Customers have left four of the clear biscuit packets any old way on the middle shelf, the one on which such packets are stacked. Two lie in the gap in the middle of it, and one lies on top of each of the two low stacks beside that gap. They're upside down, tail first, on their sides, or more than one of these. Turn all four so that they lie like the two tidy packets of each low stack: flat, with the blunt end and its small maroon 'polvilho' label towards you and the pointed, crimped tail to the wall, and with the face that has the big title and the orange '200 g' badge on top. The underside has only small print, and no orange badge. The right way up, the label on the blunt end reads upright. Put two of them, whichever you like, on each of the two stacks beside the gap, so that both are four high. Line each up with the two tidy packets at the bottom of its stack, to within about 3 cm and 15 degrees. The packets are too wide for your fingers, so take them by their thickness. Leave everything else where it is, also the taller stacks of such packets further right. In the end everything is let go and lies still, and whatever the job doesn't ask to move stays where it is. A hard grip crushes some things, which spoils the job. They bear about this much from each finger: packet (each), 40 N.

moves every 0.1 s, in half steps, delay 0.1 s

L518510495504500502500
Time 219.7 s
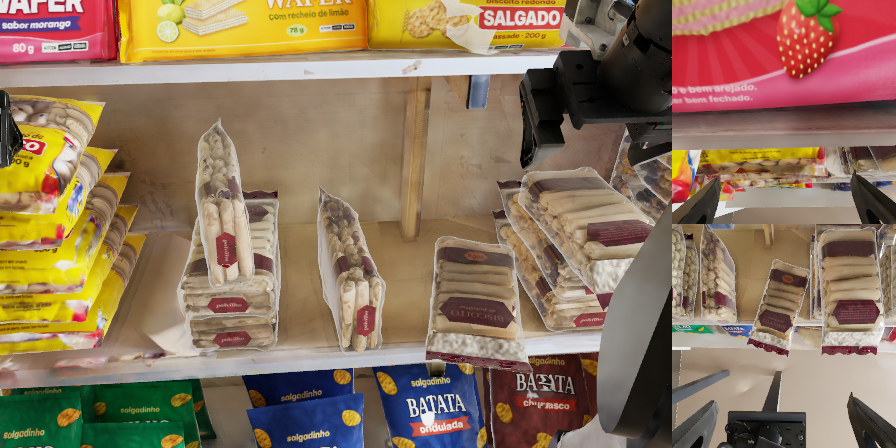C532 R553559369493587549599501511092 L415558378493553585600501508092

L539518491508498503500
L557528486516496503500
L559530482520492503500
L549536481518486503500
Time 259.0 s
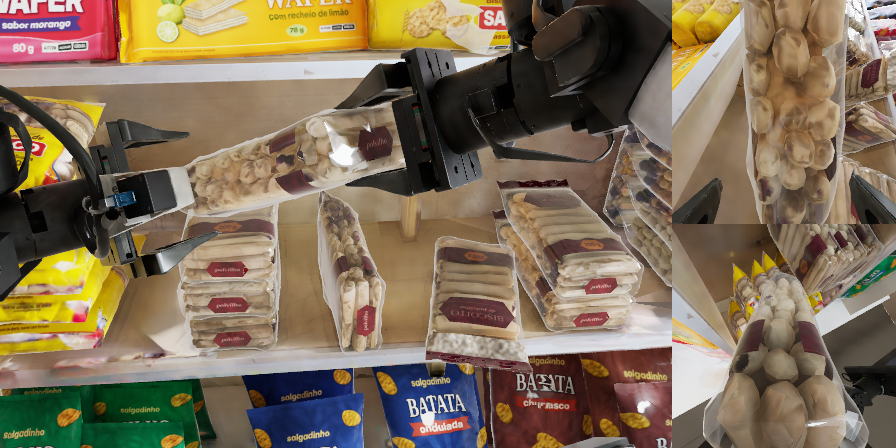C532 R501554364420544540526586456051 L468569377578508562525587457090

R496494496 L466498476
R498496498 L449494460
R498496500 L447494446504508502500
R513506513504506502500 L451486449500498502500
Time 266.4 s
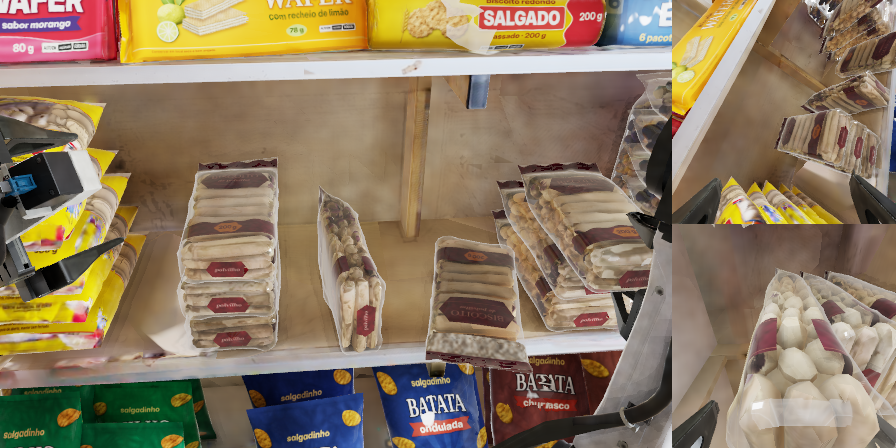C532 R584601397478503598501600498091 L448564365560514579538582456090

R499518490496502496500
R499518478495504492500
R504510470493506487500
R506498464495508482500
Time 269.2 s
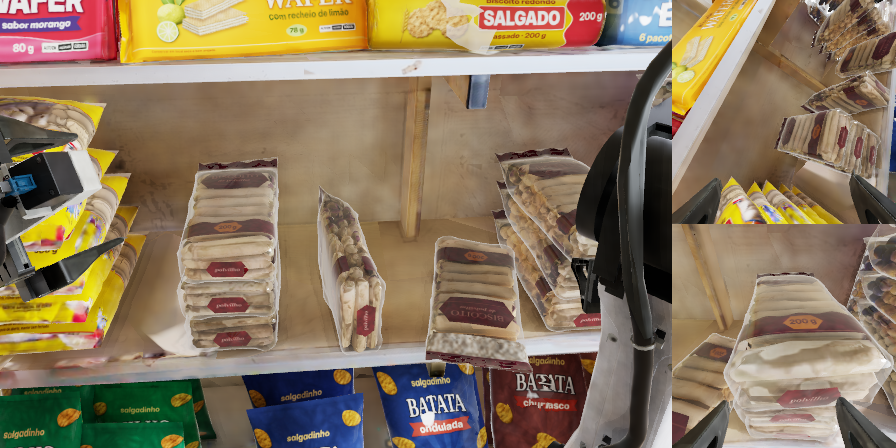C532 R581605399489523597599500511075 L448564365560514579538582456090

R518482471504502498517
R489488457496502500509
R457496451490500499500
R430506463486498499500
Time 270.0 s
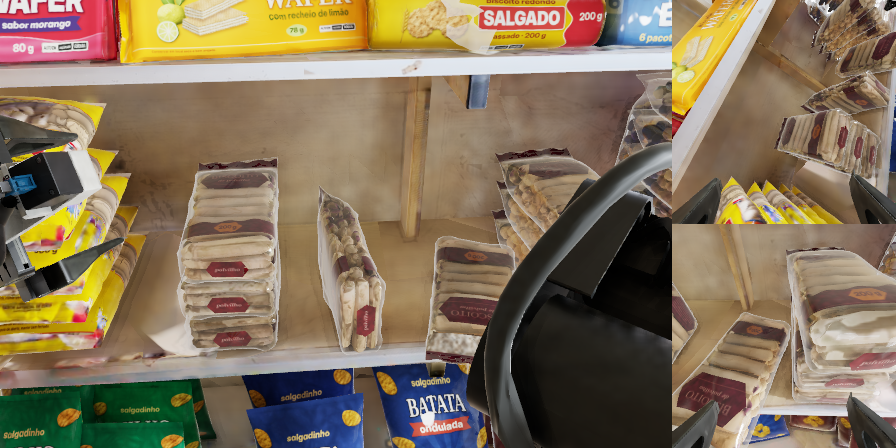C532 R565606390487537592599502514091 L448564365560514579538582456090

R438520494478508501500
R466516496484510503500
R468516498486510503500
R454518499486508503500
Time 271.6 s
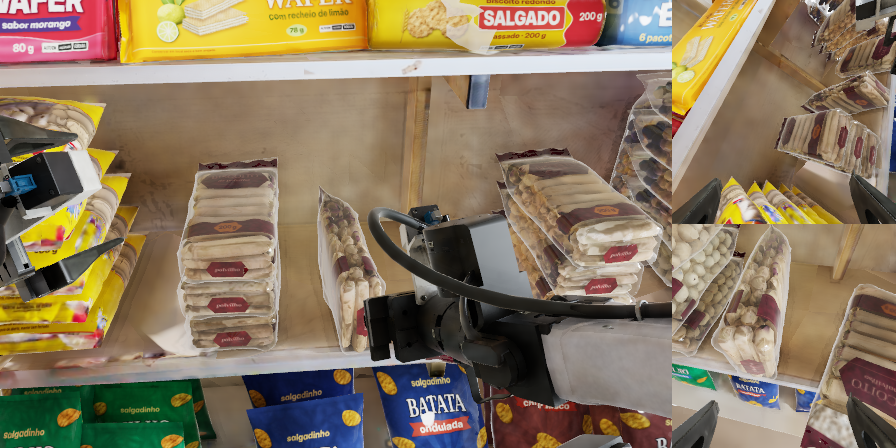C532 R519612385475553581596500529091 L448564365560514579538582456091

R460502501506514504500
R472506500504514502500
R484500505506516504500
R491496515510516507500
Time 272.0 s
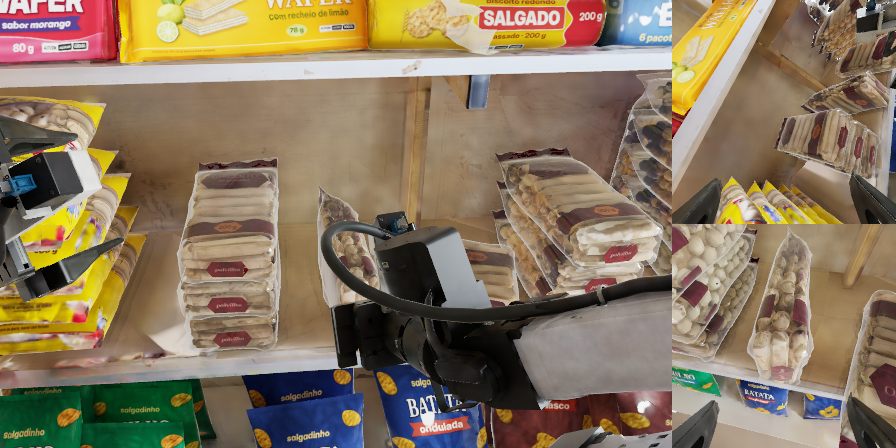C532 R511613384475550583596499529091 L448564365560514579538582456091

R497500520510516505500
R499508518508516503500
R501514514506514502500
R501512514506514502500
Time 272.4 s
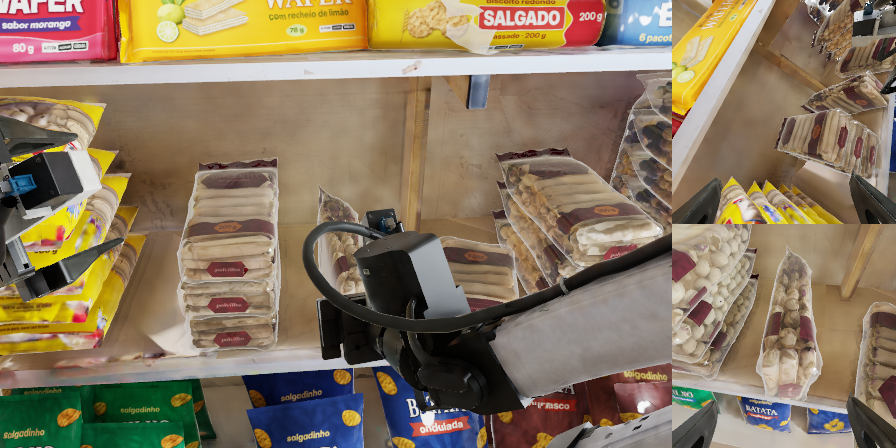C532 R508612386478544587597499525091 L448564365560514579538582456091

R501512514506512502500
R499512514506512502500
R501512508502510500500
R506510502500508500500
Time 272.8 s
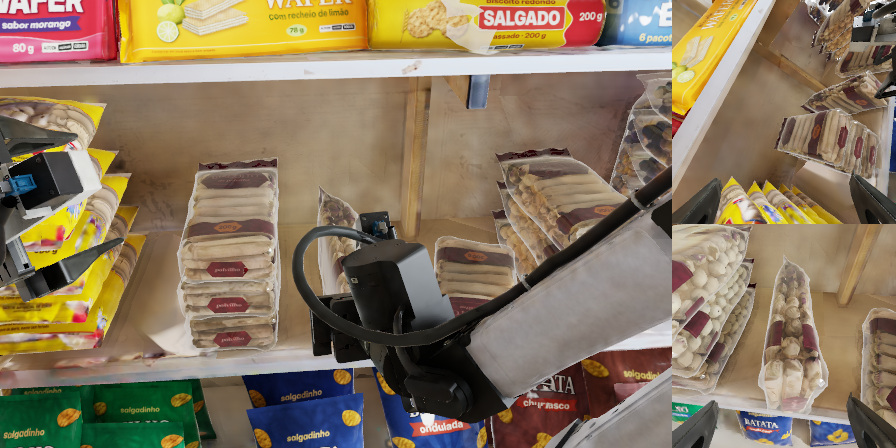C532 R507612389481539590598499521091 L448564365560514579538582456091

R506504502500506502500
R506504502
R504504502
R504504502
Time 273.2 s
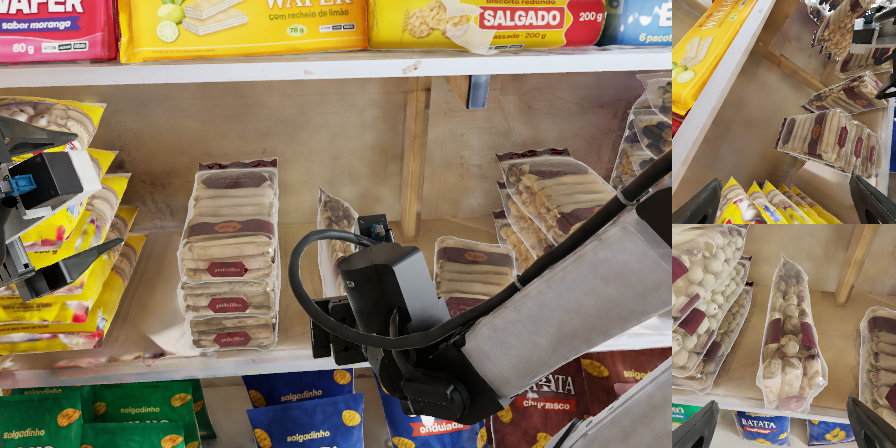C532 R507613389482539590598498520091 L448564365560514579538582456091

R504504502
R504502500
hold
hold
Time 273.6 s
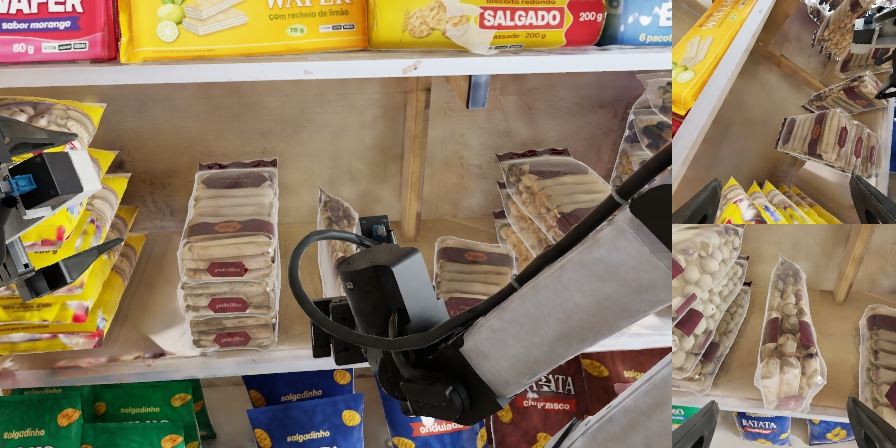C532 R507613389483539590598499519091 L448564365560514579538582456091

hold
hold
R501508516
R502516530
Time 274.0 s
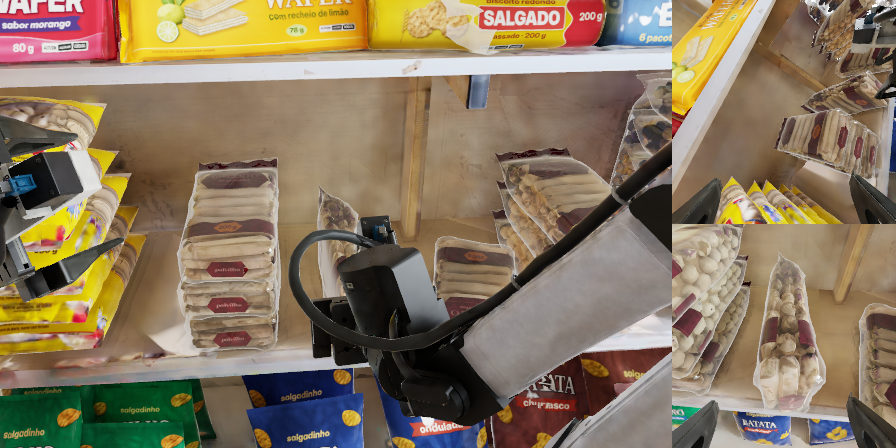C532 R507613389483539591598500519091 L448564365560514579538582456091

R499526540
R493528544496496496500
R483520549498492496500
R476510555502492498500
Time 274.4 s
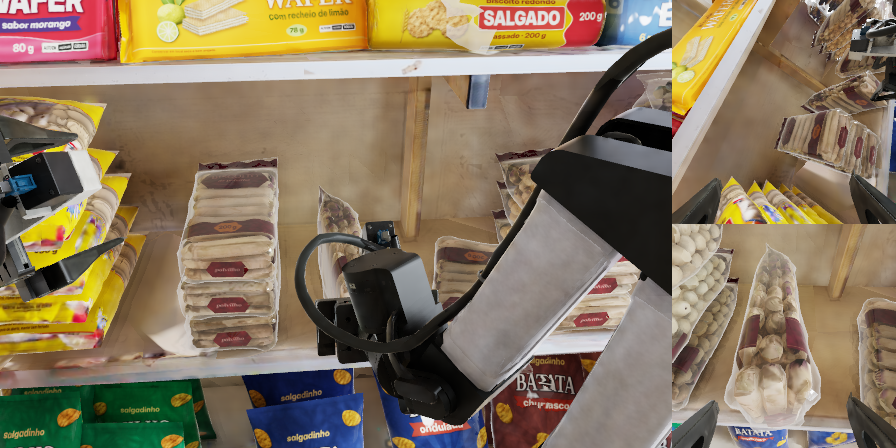C532 R509619394487540591599500515091 L448564365560514579538582456091

R473498546504490500494
R478496533502492500494
R481490521502492500487
R481484519504492502487
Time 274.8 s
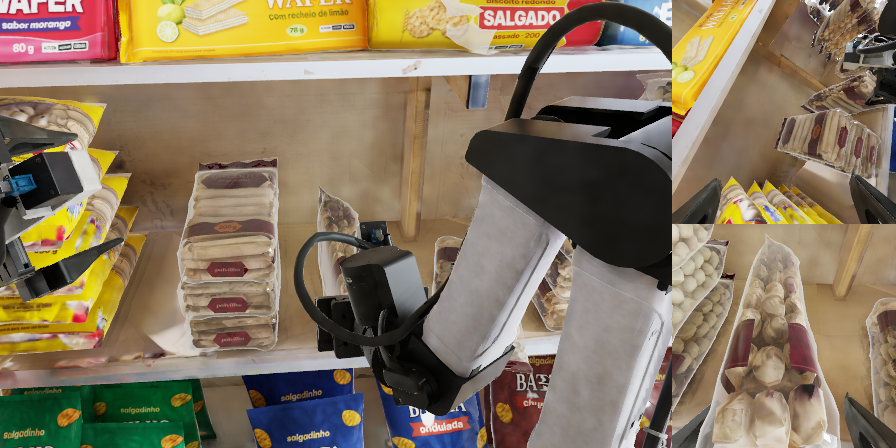C532 R508621399486541590599499516084 L448564365560514579538582456091

R483484517504494502487
R485484517504494502487
R485484517504494502487
R485484517504494502487
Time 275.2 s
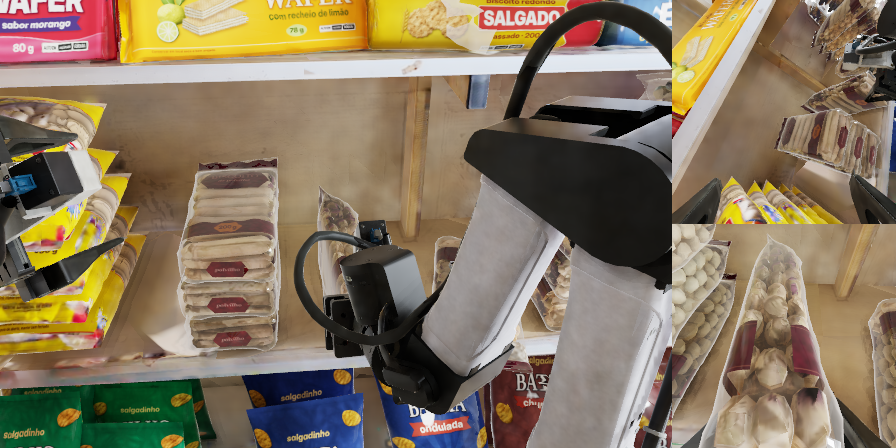C532 R508621400485541590599499517063 L448564365560514579538582456091

R487488511502496500487
R492494505502498500487
R496494504502498500487
R498496504502500500487
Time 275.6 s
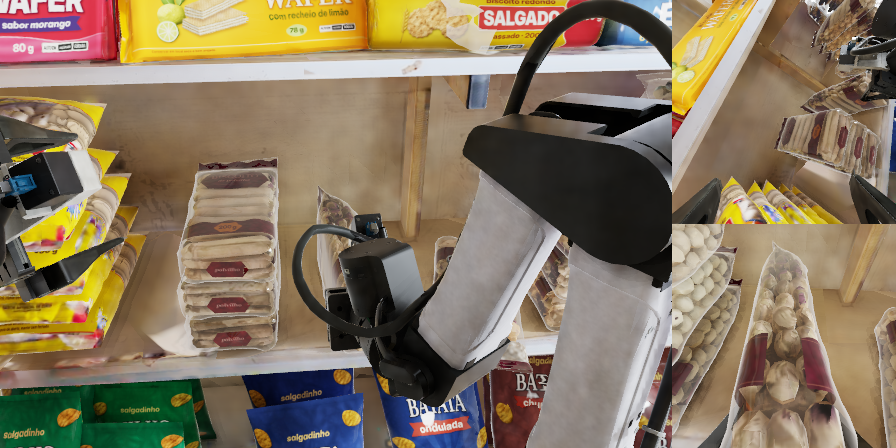C532 R506620401483540590598500518051 L448564365560514579538582456091

R498496502502500500494
R500496502502500500494
R500478500500500500494
R498460500502500502504
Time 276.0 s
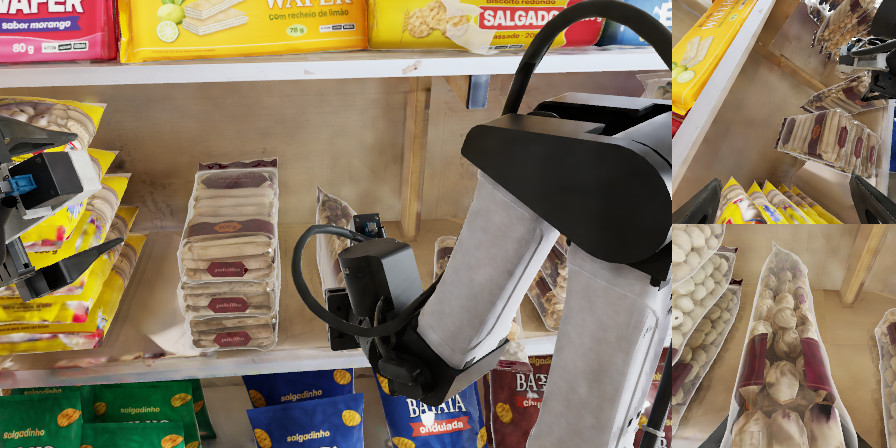C532 R506620401483540590598499519051 L448564365560514579538582456091

R500434498
R500416498506500504500
R498398502510502507500
R494386506511502509500
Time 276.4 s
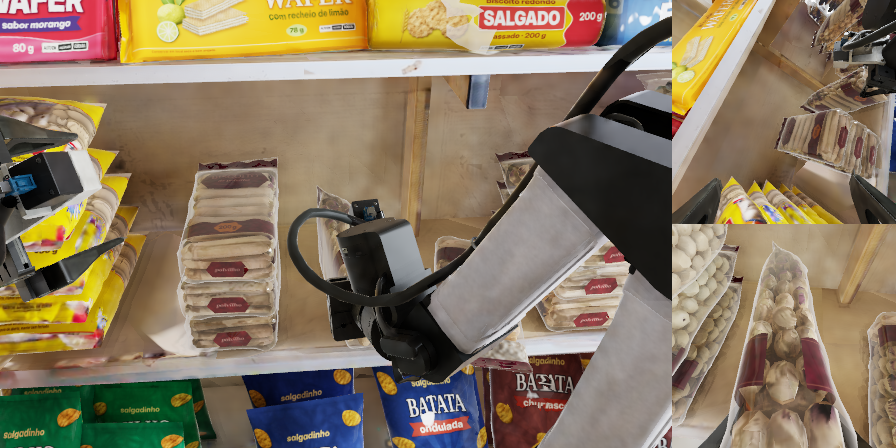C532 R507615400484545588598496520051 L448564365560514579538582456091

R494412506511502511500
R498440506511502511500
R500468504508502507500
R500478502506502504500
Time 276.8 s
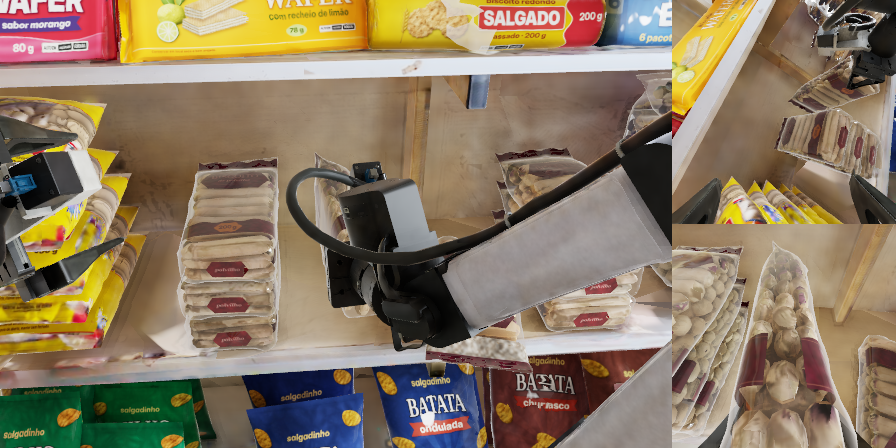C532 R506605400483542589598498520051 L448564365560514579538582456091

R498478502506502504500
R498478502506502504500
R500478502506504504500
R502480502506504504500
R502486502
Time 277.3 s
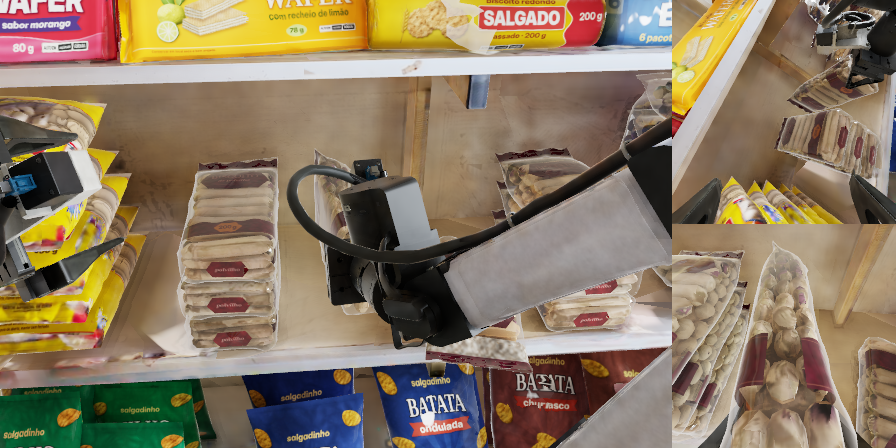C532 R506603400483541590598499520051 L448564365560514579538582456091

R502494500
hold
hold
hold
